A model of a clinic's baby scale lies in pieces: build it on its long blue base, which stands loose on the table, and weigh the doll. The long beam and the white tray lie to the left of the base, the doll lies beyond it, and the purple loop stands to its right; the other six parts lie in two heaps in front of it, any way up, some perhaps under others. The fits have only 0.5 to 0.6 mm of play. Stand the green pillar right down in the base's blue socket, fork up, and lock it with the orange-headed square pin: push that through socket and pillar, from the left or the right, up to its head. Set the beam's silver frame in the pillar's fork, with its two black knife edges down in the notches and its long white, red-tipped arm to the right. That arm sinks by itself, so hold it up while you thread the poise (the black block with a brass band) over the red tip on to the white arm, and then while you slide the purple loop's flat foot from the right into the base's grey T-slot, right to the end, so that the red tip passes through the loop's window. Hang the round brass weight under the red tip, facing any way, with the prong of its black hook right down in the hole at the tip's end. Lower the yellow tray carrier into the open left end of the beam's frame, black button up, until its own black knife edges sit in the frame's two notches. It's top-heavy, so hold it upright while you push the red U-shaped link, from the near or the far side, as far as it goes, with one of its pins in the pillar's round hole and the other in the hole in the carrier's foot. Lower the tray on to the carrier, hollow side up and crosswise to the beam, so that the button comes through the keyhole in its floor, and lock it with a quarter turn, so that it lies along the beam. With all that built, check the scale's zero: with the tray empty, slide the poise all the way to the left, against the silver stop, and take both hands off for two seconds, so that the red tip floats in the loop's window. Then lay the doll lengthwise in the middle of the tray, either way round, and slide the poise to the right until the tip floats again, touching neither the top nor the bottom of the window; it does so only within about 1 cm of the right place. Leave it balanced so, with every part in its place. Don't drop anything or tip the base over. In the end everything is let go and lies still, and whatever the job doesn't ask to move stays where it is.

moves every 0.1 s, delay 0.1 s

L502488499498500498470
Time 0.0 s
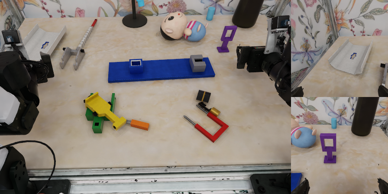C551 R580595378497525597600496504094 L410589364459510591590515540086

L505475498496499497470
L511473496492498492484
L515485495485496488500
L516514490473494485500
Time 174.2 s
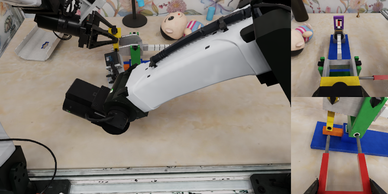C551 R484605346501549587597480510066 L478581377594533506507499400043

R501502510
R503505508
R503505507
R503504507
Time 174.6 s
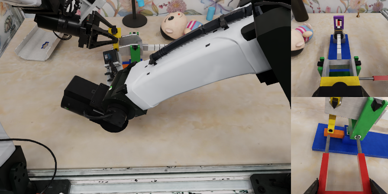C551 R483604346500549587597480511066 L478581377594533506507499400043

R502504507
R503504507
R502504507
R502504507
R502504507
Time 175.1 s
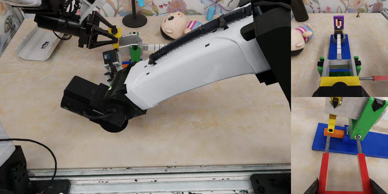C551 R483604346501549587597479511066 L478581377594533506507499400043

R502504507
R502504507
R502504507
R502504507
R502504507
R502504503
R502505500
R502505497
R502505494
R502505491
R502505489
R502504488
R502503490
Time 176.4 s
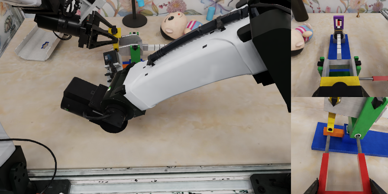C551 R484605346502549587598480509066 L478582377594533506507498400043

R501502491
R501502491
R501502492
R501502492
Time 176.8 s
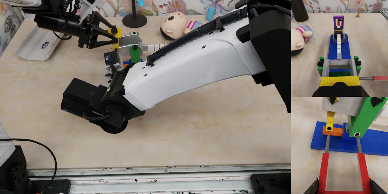C551 R483605345502550587598481509066 L478582377594533506507498400043

R501501493
R502501496
R503499499
R503499501
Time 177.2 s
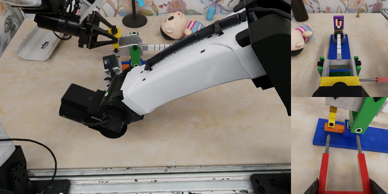C551 R483606344502550587598480509066 L478582377594533506507498400043

R502499501
hold
hold
hold
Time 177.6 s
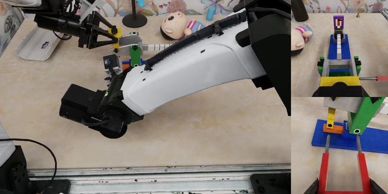C551 R484605344502549587598480509066 L478582377594533506507498400043

hold
R501501503
R502501506
R502501509
R502501508
R502501507
R502502505
